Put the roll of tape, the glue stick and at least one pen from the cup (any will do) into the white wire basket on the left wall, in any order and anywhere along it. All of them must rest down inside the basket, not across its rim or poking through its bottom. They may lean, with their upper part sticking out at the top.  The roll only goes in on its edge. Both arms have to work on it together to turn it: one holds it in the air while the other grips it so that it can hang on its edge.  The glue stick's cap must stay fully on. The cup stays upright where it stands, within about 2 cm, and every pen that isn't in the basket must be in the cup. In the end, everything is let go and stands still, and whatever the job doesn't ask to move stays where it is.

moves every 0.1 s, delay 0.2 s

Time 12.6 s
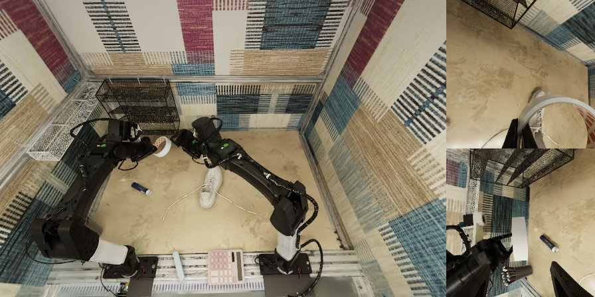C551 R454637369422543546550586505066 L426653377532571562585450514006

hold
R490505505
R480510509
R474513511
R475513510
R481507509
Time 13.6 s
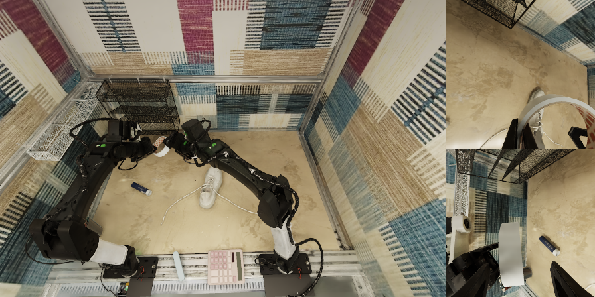C551 R444644373422545543552586503066 L426652377532571562585449514006

R491499507502502501500
R491501507
R491499507502502501500
R492499506
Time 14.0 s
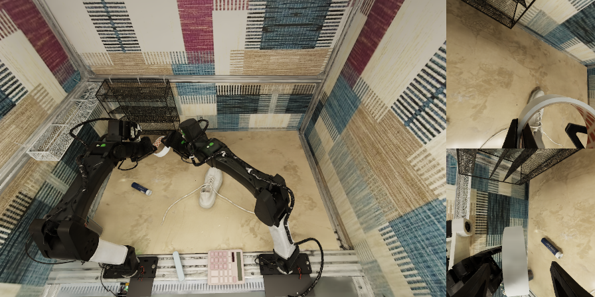C551 R442644374422545544551586504066 L426652377532571562585449514006

R495499505
R498498503
R499498502
R499497502
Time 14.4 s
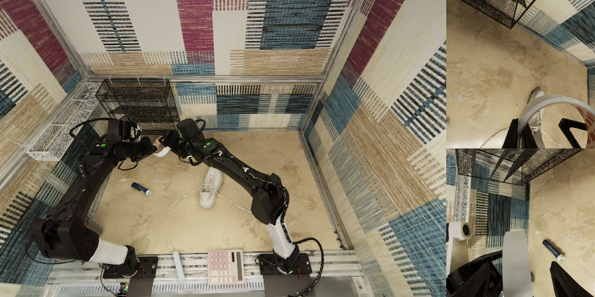C551 R440645375422544544551586504066 L426652377532571562585449514006

R499497502
R499497503
R500497503
R500497503
R500497503
R500497503
R500497503
R500497503
R500497503
R500497502
R499497502
R499497501
R499497501
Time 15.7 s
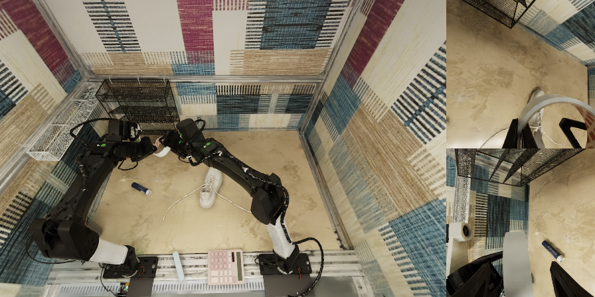C551 R440645375423544545551586504066 L426653377532571562585449514006

R499497501
R499497500
R498497500
R499497501
R499497501
R499497501
R499497501
R499497501
R499497500501500501460
R499498500501500501460
R499498500501500501467
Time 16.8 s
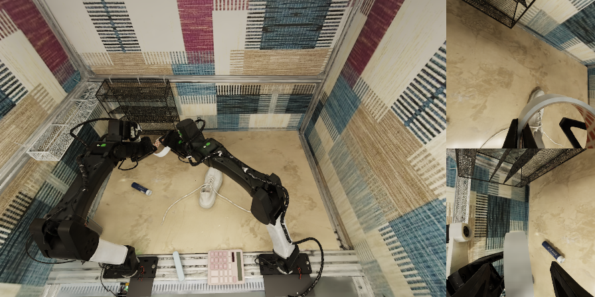C551 R440645376423544546551586504057 L426653377532571562585449514005

R499499500500500501487
R499500500500500501492
R499500499500500501494
R499500499500500501494
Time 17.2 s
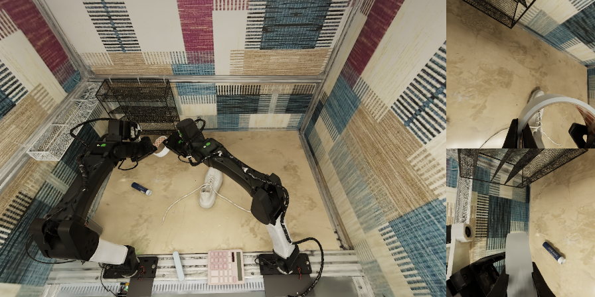C551 R440645376423544546551586505021 L426653377532571562585449514005

R500500500500500501494
R499500499500500501504
R499500499
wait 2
L499500500500500500540
L500500500500501500540
L499501500500500500540
L499501500500500500527
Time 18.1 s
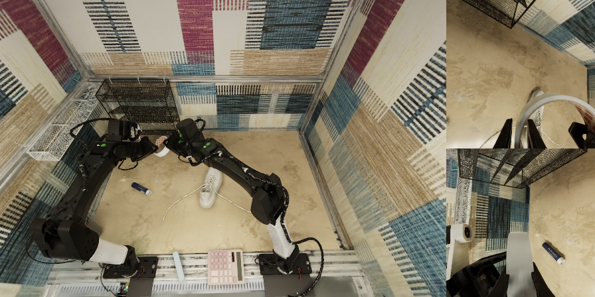C551 R440644376423543546551586504020 L426652377532571562585449514030

R501502499 L499501500500500501519
L499501500500500501507
hold
hold
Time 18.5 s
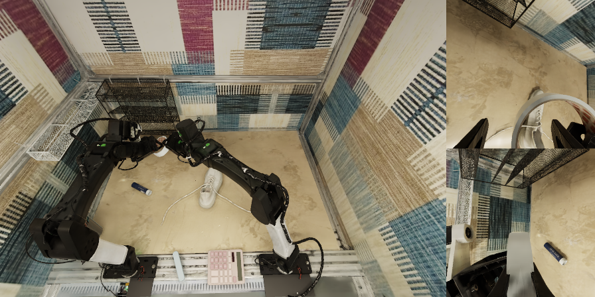C551 R439645376422543547550587504020 L426652377533571562585449514069

hold
R502502499498499510500 L499497499504498490500
R503504500496499521500 L500493499507496479500
R505502500495500531500 L502490497510495469500
R504481502497500540500 L502481498513493464500
R502460505501502546500 L505472501516493462500
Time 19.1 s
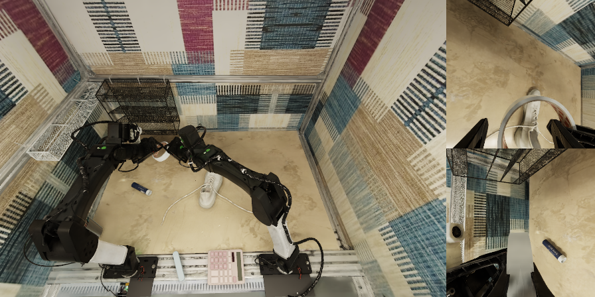C551 R439655374420541543545589499020 L427655377538568563579441515070

R501447505503502550500 L506469502517494461500
R501445503504502547500 L505470503517494464500
R502450503504501543500 L504472502515495467500
R501458503504500536500 L505477500512498473500
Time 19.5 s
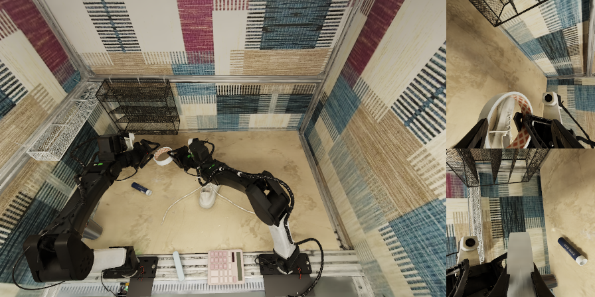C551 R440661375412518545514598490020 L426652376550545574553417515070

R500470500503499529500 L506478499510500477500
R501478499502499519500 L504480498508500485500
R501486498502499511500 L500481498507500491500
R501492498501499506500 L499484497506500495500
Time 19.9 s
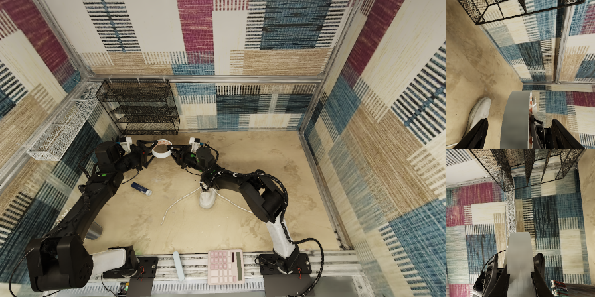C551 R440653377412490546485598491020 L426651376555528579532406511070

R500497499501500503500 L498489496505500497500
L498493496504500498500
R499503500 L497494496503500499500
R499504500 L497496496503499499500
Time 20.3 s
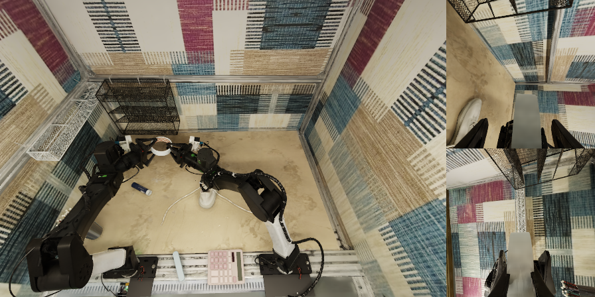C551 R441649376413481545476597493020 L427647377557521580525404507070

R499504500 L497496496
R499505500 L497496496
R499505501 L497496496
R499504501 L497496495
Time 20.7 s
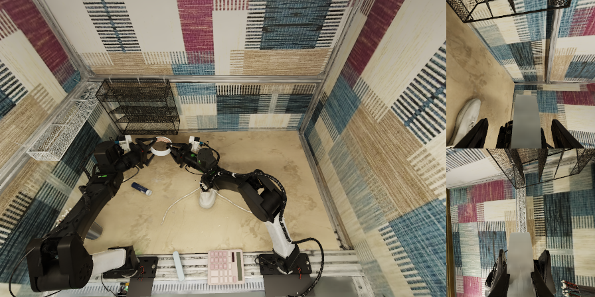C551 R441648376413481545475597494019 L427647377557520580525403507070

R499504501 L497497497
R499504501 L497498499
R499504501 L497500500
R499504501 L497501500
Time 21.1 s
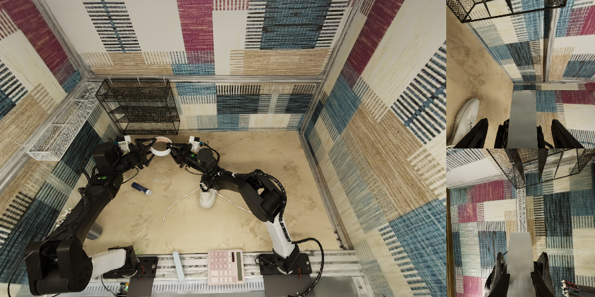C551 R441648376413481545475597494019 L427646376557519580524403505070

R499504501 L497501500
R499504501 L496501500
R500502501 L497501500
L497501500
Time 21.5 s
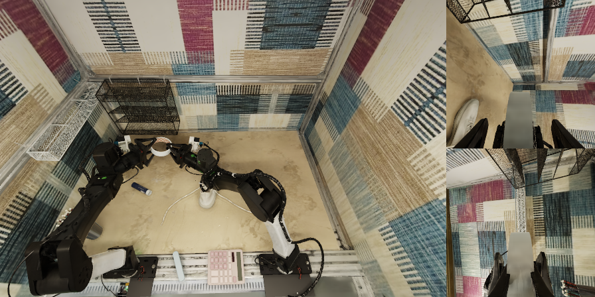C551 R441649376413481545475597493019 L427646376557518580524403505070

hold
hold
hold
hold
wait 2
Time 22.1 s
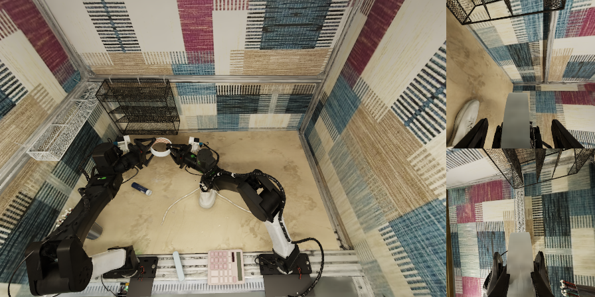C551 R440650376413481545476597493019 L427646376556518581524403505070

hold
hold
L501499499500501500460
L501499499500501500460
L501499499500501500463
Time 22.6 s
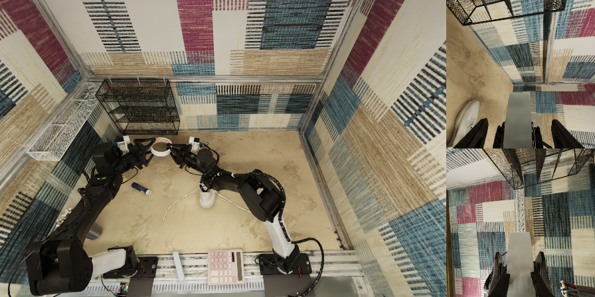C551 R441650376413481545476597493019 L426646376556518581524403505061

L500499500500500500483
L500499500500500500491
L501499500500500500494
L501499500500500500494
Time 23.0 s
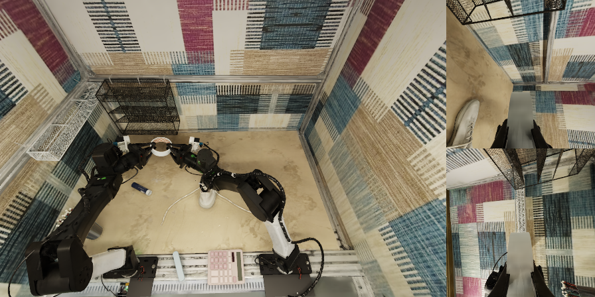C551 R441649376413481546475597493020 L426646376556518581524403505021

L500499500500500500494
L500499500500500500504
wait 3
R500500500500500500540
R500501500500500500540
R500501501499500499540
R500501501499500499528
